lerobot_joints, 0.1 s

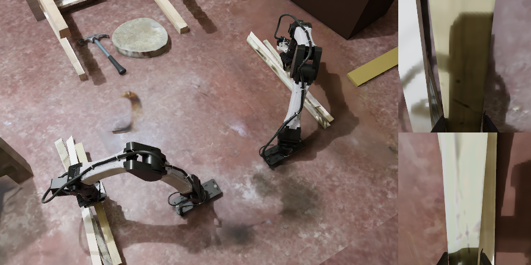R joints -37 127 109 -72 1 -33, 340 -480 82, 0 0 -100, -8 -100 0, 26. L joints 66 117 91 -65 0 70, 155 576 73, 0 1 -100, -7 -100 -1, 33. Camera -378 419 1292, 44 -24 -87, -49 -87 0
{"right_j1.pos": -37.5, "right_j2.pos": 126.8, "right_j3.pos": 108.8, "right_j4.pos": -72.2, "right_j5.pos": 0.6, "right_j6.pos": -32.6, "right_grip.pos": 29, "left_j1.pos": 66.4, "left_j2.pos": 116.9, "left_j3.pos": 91.4, "left_j4.pos": -64.6, "left_j5.pos": 0.4, "left_j6.pos": 70.3, "left_grip.pos": 35}

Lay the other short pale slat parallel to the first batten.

{"right_j1.pos": -36.0, "right_j2.pos": 124.9, "right_j3.pos": 106.1, "right_j4.pos": -71.3, "right_j5.pos": 0.5, "right_j6.pos": -31.2, "right_grip.pos": 0, "left_j1.pos": 64.7, "left_j2.pos": 115.2, "left_j3.pos": 89.1, "left_j4.pos": -63.9, "left_j5.pos": 0.6, "left_j6.pos": 68.6, "left_grip.pos": 0}
